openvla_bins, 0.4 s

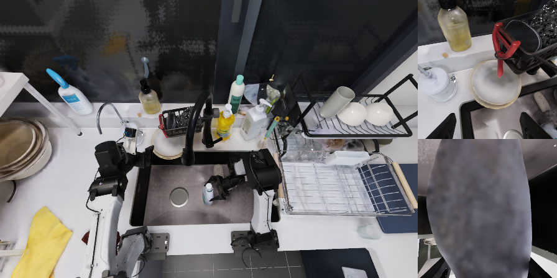R 1 273 921, -83 49 27, 33 81 -48, 77. L -262 28 720, 18 -45 87, 97 22 -9, 75. Camera 1079, 4 -50 -87

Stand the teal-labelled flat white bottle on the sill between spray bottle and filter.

125 126 123 124 123 133 255 128 128 128 128 128 128 189
